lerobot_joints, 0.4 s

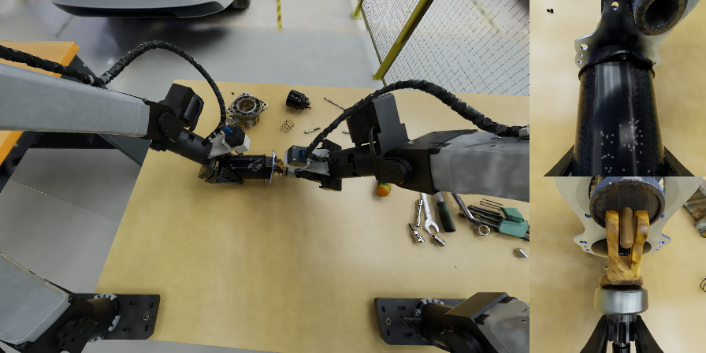R joints 25 98 44 -4 -28 -58, 300 -81 42, 23 63 -74, 97 -6 25, 26. L joints -19 117 64 -26 51 68, 307 68 27, -13 -77 -62, -99 8 11, 63. Camera 100 2 450, 41 1 -91, 1 -100 -1
{"right_j1.pos": 25.1, "right_j2.pos": 97.6, "right_j3.pos": 43.8, "right_j4.pos": -3.5, "right_j5.pos": -28.1, "right_j6.pos": -57.9, "right_grip.pos": 28, "left_j1.pos": -18.9, "left_j2.pos": 116.7, "left_j3.pos": 63.6, "left_j4.pos": -25.6, "left_j5.pos": 50.8, "left_j6.pos": 67.9, "left_grip.pos": 68}

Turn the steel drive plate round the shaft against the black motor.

{"right_j1.pos": 26.2, "right_j2.pos": 97.5, "right_j3.pos": 46.4, "right_j4.pos": -8.3, "right_j5.pos": -25.9, "right_j6.pos": -57.8, "right_grip.pos": 16, "left_j1.pos": -18.7, "left_j2.pos": 116.8, "left_j3.pos": 63.6, "left_j4.pos": -25.7, "left_j5.pos": 50.9, "left_j6.pos": 68.1, "left_grip.pos": 56}
